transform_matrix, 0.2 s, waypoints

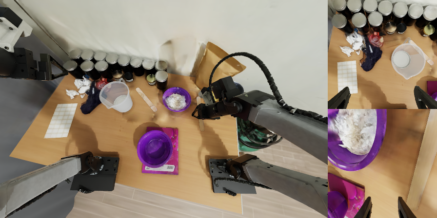R 234 -162 76, 13 39 -91, 10 -92 -38, 40. L 277 351 325, 51 1 -86, -3 -100 -3, 93. Camera 57 -2 572, 38 1 -92, 2 -100 0
right matrix: 0.986 0.095 0.134 0.234 0.037 -0.922 0.386 -0.162 0.160 -0.375 -0.913 0.076; gripper: 0.040
left matrix: 0.862 -0.026 0.506 0.277 -0.036 -0.999 0.009 0.351 0.505 -0.026 -0.863 0.325; gripper: 0.093

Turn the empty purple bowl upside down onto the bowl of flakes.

right matrix: 0.987 0.156 0.045 0.211 0.097 -0.787 0.609 -0.132 0.130 -0.596 -0.792 0.088; gripper: 0.036
